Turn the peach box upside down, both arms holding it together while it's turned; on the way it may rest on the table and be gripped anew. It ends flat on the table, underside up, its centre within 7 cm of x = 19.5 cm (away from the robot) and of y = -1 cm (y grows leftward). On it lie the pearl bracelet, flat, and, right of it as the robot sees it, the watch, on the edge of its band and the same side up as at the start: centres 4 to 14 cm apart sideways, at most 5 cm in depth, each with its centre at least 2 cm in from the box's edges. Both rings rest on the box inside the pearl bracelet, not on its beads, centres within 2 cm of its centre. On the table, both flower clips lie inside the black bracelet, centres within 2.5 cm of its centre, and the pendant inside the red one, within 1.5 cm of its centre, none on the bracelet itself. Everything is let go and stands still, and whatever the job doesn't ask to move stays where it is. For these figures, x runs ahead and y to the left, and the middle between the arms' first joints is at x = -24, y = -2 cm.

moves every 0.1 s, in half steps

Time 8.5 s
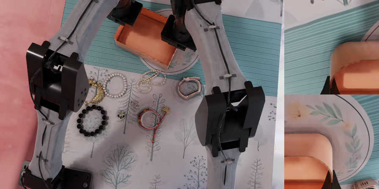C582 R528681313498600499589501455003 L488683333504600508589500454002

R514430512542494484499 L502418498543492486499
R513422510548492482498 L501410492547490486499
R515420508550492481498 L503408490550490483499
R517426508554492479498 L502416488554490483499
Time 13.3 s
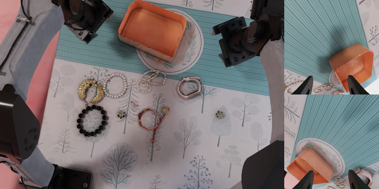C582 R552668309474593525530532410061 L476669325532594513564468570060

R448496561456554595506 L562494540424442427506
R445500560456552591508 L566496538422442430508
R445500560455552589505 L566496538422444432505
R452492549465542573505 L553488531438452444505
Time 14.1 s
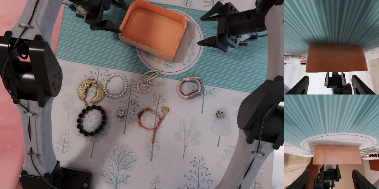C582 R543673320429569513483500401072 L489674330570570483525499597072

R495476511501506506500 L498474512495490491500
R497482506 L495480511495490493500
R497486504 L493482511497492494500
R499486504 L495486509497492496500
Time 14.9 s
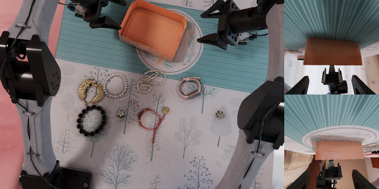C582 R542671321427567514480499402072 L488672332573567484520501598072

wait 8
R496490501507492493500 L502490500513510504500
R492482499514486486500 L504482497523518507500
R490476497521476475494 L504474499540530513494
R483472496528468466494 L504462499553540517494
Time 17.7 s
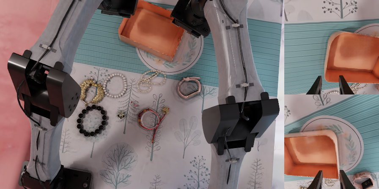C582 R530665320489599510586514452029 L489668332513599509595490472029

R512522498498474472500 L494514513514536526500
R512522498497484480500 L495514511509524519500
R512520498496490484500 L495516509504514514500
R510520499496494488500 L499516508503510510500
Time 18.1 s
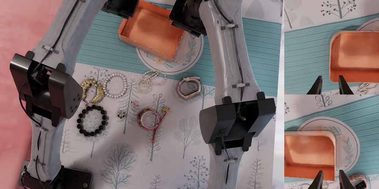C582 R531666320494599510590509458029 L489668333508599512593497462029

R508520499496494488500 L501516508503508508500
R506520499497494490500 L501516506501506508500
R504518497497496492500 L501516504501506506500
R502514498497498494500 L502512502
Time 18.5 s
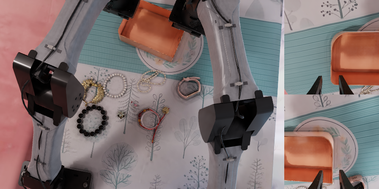C582 R532667320498600510591506460029 L489669334506599512592499460029

R502508498 L500506502
R502508498
R500506498
R500506498
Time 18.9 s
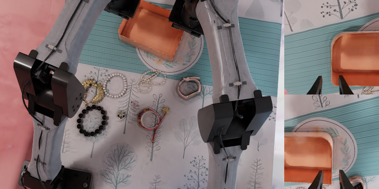C582 R532667320499600510592505460029 L489669334506599513591500459029

R500506498
R500504498
hold
hold
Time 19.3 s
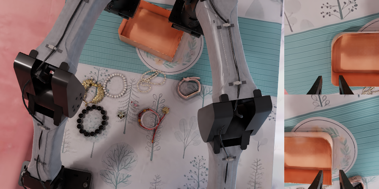C582 R532668320499600509592504460029 L489669334506599513591500459029

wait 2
R500520498496502503492 L504522499494500503492
R501540496492506501492 L506542503490502503492
R501556496488506502500 L507554505489502506495
R501560496486506502500 L506550501488502504500
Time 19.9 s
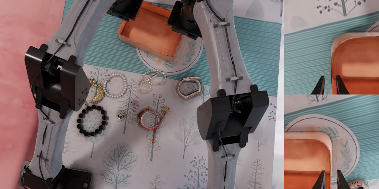C582 R532675319500600504591502460021 L489678335503600507591500459021

R500554500490504501500 L506534501494502503500
R500544502492504501500 L504524503496502501500
R501522504 L504510503
R501510504 L504502503
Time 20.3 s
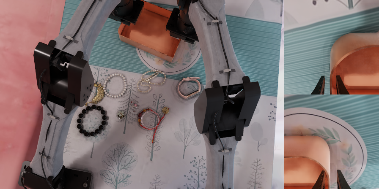C582 R532683319501600498591499459021 L489685334501600503591500458020

R499494506503504504500 L504490503
R499486508504504503500 L504482503
R499486508504504503500 L504482503
R499486508504504503500 L504482503
R499486508504504503500 L505482505
R499486508504504503500 L505482505
R499486508504504503500 L505482505
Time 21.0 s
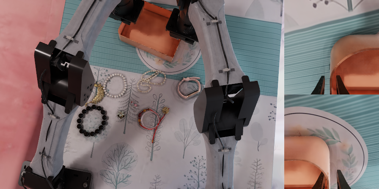C582 R532683319501600498591499459021 L489684335502600504591500458020

R499486508504504503500 L502488502
R501488506 L502492500
R501492504 L502492500
R500492502 L502496500
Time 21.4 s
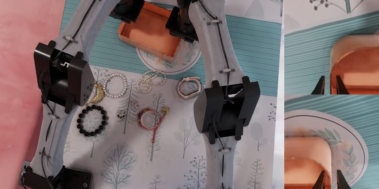C582 R532682319500600499591500458021 L489683335502600504591500458020

R500494502
R500496500
hold
hold
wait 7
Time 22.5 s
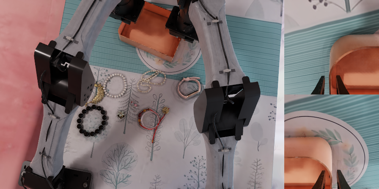C582 R532682320499600500591500458021 L489684335502600504591500458020

hold
L500496500
L500496502
L500494502
R500498498500500500494 L500494502502500500494
R500498498500500500494 L500494502502500500494
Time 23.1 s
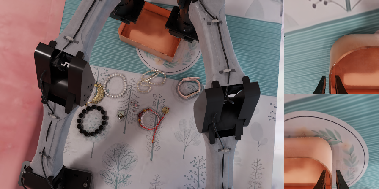C582 R532682320499600499591500458017 L489684335501600503591500458016

R500498498500500500490 L500496502502500500490
R500498500500500500491 L500496502502500500492
R500496500502500500494 L500496500500500500494
R500496500502500500495 L500496500500500500495
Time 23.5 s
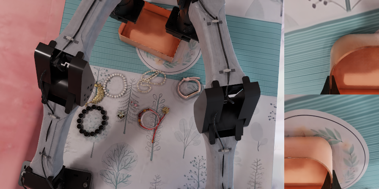C582 R532682319499600499591500458003 L489684335501600503591500458002

R500496500 L500496502
R500496502 L500496502
R500496502 L500496502
R502488500502498498504 L502488500504496499504
R506482499502496498500 L504478497506496499500
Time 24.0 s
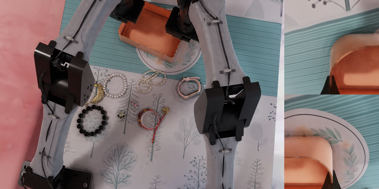C582 R532682319499600499591501459003 L489684334502600504591500457002

R511480492502486498500 L504478473504484499500
R519482487504476497500 L508480453504474499500
R526490480502468498500 L511488434502466500500
R528500480500462498500 L514498425502462500500
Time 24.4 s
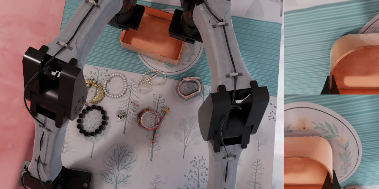C582 R534679317499600500595501470003 L490681327502600505595500468002

R522510487500470498500 L512508442500468500500
R515518492500478500500 L509514459498476502500
R510516497500488500514 L503512479500486502515
R504510499500492498514 L500508488500490502515
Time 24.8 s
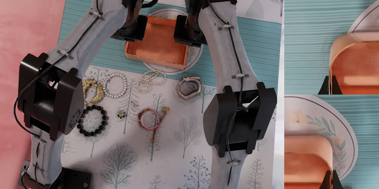C582 R536681315499600500598501479011 L491682320501600505598500478011

R502504502500494498509 L500502500498494500509
L499502506
R503502504 L500502514494496503500
R503502504 L501502524490496503500
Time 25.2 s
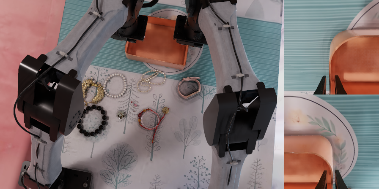C582 R536681315499600500598501480015 L492679320500600504598501479016

R501502504 L504514532486496502500
R501502506 L504534528480496505500
R501502506 L501542520482498504500
R501502506 L499540520488498502500
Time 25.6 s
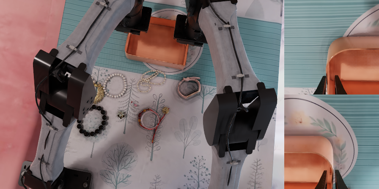C582 R536680316499600501598501481015 L493678323497600498598502479016

R503506504 L494532515492498499500
R502508502 L493530511494498499500
R500510500 L491532507492498501500
R500512498 L493534505492498501500
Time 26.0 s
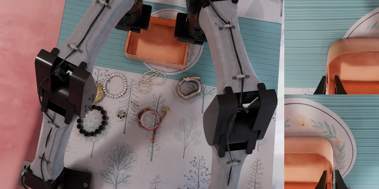C582 R536679316499600502598501481015 L494678324498600498598501480016

R499514496 L493534507492498501500
R501514496 L492532503492498501500
R502512498 L496518503
R500508498 L500504500
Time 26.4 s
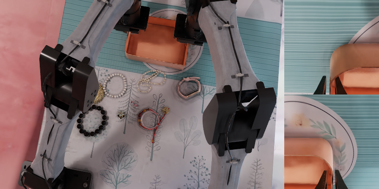C582 R536681316500600501598501481015 L492683325497600494598501481016

L502496502
hold
hold
hold
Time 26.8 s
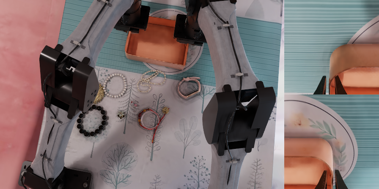C582 R536681316500600501598501481015 L493682325498600494598501480016

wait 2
R500500500500500500493 L500500500502500500493
R500498500500500500493 L500500500502500500493
R500498500500500500491 L500500498500500500491
R500498500500500500493 L499500496500500500493
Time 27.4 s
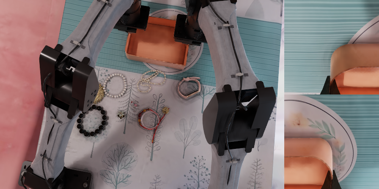C582 R536681316500600501598500481003 L492682325497600494598501480002

hold
hold
hold
R500496500 L500496498
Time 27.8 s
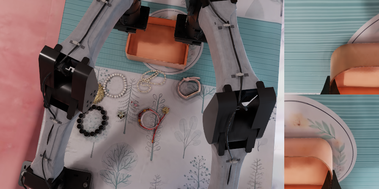C582 R536681316500600501598500481003 L492682325498600494598501479002

R500490498500502502498 L500492498500502500499
R498476502512502500498 L500476500512502498499
R498460502522502499498 L501460504522502495499
R500444500534502496498 L501444506533500494499
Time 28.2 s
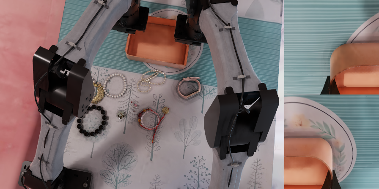C582 R536680316500600506598501481003 L492681325500600500598500480002

R500432502543502492498 L499432510543500492499
R502424502551502491498 L497424510550500493499
R501422496553502491498 L497422504554500493499
R503426494555502489498 L497426504555500491499
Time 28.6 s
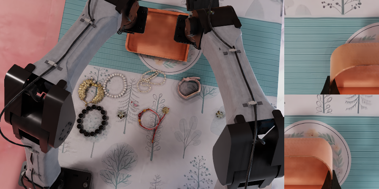C582 R537672319506594535598501482003 L493674328506595529598500480002

R503432492557502488498 L496432503557500492499
R505444489559504490498 L496442501559500492499
R504450487559504490498 L498448500559500492499
R502458486559504490499 L498454498559500492499
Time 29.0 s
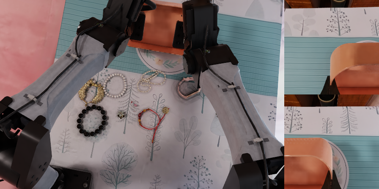C582 R537666321511574566599500483003 L493667330512578561598500481002

R504462485559504490499 L498458500559500492499
R504470485559504490499 L498466498557500492499
R506476483557504490499 L500472498556500493499
R506486483553504491499 L501482496554500493499
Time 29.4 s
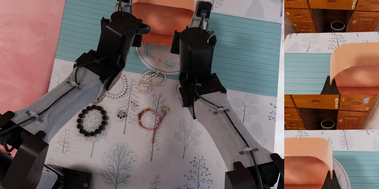C582 R536662322514548586599500483003 L493663331515553583598501481002

R508492485551502489499 L501490496550500493499
R504508487543502492499 L498506498544500496499
R506534487535502493499 L502530500536500497499
R508548485527504494499 L506546499528502496499
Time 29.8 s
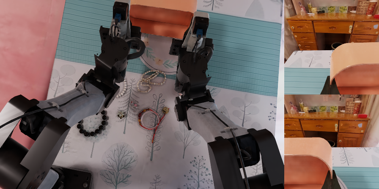C582 R536659323516512598599500484003 L492660332517518597598501482002

R508550487524504495499 L508548499524502499499
R508544485512504496499 L508544499512502498499
R510540485 L508542499
R510528485 L510530499
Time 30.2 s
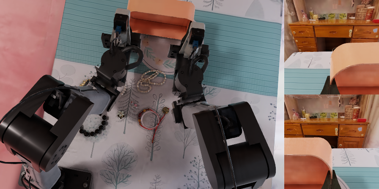C582 R536665323516504599599501484003 L492665332517510598598502482002

R510524487 L510526499
R508522487 L508524499
R508520487 L508520499
R508514487 L508516499
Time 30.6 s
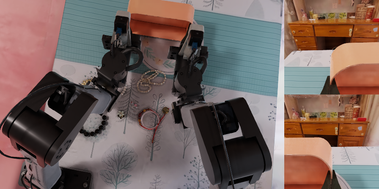C582 R536667323516504599599501484003 L492667331517510598598502482002

R508510487 L508512501
R508508487498502498522 L508510501498502500523
R508506487498502498522 L508508501498502500523
R507506489498502498515 L508508501498502500514
